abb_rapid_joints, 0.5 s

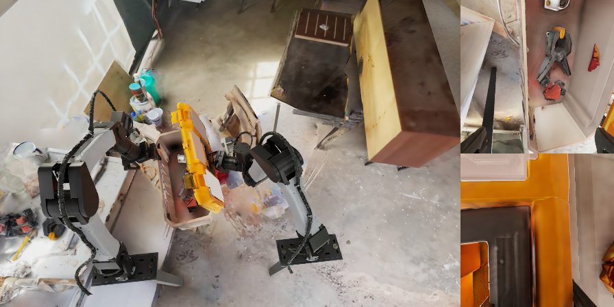R joints 28 137 53 65 -38 69, 385 19 12, 36 90 -25, 7 -29 -95, 52. L joints -4 108 80 -58 17 -14, 360 239 83, 5 -29 -96, 16 -94 29, 91. Camera -113 -45 916, 50 -3 -87, -9 -100 -2
T_ROB_R: MoveAbsJ [28.4,136.5,53.2,65.1,-38.2,68.9], vmax, fine, tool0;
T_ROB_R: g_MoveTo 52.0;
T_ROB_L: MoveAbsJ [-3.7,108.5,80.0,-57.6,16.5,-14.0], vmax, fine, tool0;
T_ROB_L: g_MoveTo 90.9;

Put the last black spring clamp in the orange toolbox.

T_ROB_R: g_MoveTo 11.5;
T_ROB_L: MoveAbsJ [20.1,95.7,69.0,-66.4,6.9,15.8], vmax, fine, tool0;
T_ROB_L: g_MoveTo 91.0;
